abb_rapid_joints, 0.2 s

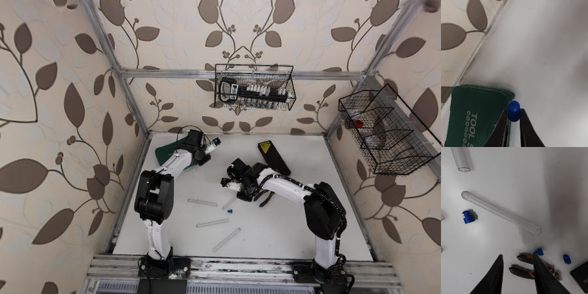R joints 44 115 87 -53 3 -29, 298 -19 76, 16 8 -98, 95 -28 13, 35. L joints -13 113 85 -27 8 43, 490 168 122, 55 -26 -80, -76 -55 -34, 14. Camera -98 69 918, 63 3 -78, 2 -100 -1
T_ROB_R: MoveAbsJ [44.4,114.7,87.1,-53.4,3.3,-29.3], vmax, fine, tool0;
T_ROB_R: g_MoveTo 35.1;
T_ROB_L: MoveAbsJ [-13.4,112.9,85.0,-26.7,7.8,43.3], vmax, fine, tool0;
T_ROB_L: g_MoveTo 13.6;

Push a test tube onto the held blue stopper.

T_ROB_R: MoveAbsJ [45.9,118.9,93.4,-57.6,5.2,-43.4], vmax, fine, tool0;
T_ROB_R: g_MoveTo 36.0;
T_ROB_L: MoveAbsJ [-13.5,113.1,84.7,-26.6,7.7,43.1], vmax, fine, tool0;
T_ROB_L: g_MoveTo 0.0;
